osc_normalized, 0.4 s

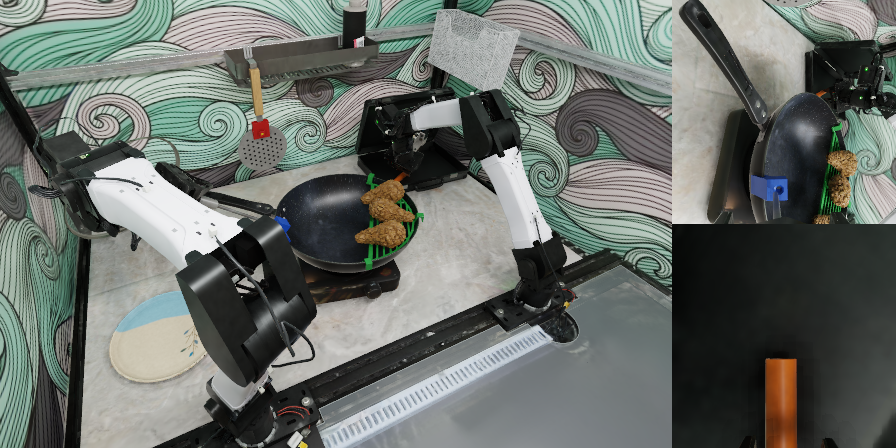R 532 -326 39, 34 -38 -86, -88 -45 -14, 28. L 278 287 293, 61 -63 -49, 0 -61 79, 44. Camera -291 292 665, 70 -32 -64, -42 -91 -1

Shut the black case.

[0.102, 0.012, 0.300, 0.194, -0.213, -0.084, 0.15, 0.017, -0.028, -0.021, -0.001, 0.000, 0.010, 1.00]
